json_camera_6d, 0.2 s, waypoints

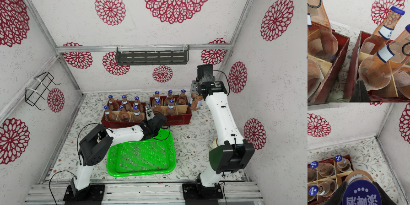R 255 -82 760, 20 -13 97, 97 16 -18, 41. L -9 81 899, -3 -42 91, 95 -29 -10, 0. Camera 865, -1 -67 -74
{"right": {"position": [0.255, -0.082, 0.760], "rotation": [0.128, -0.979, -0.156, 0.971, 0.156, -0.182], "gripper": 0.041}, "left": {"position": [-0.009, 0.081, 0.899], "rotation": [-0.311, -0.861, -0.403, 0.950, -0.295, -0.105], "gripper": 0.000}}

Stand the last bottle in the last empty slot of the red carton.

{"right": {"position": [0.211, -0.093, 0.778], "rotation": [-0.038, -0.992, -0.117, 0.999, -0.039, 0.010], "gripper": 0.000}, "left": {"position": [-0.010, 0.096, 0.909], "rotation": [-0.261, -0.898, -0.354, 0.965, -0.252, -0.072], "gripper": 0.000}}
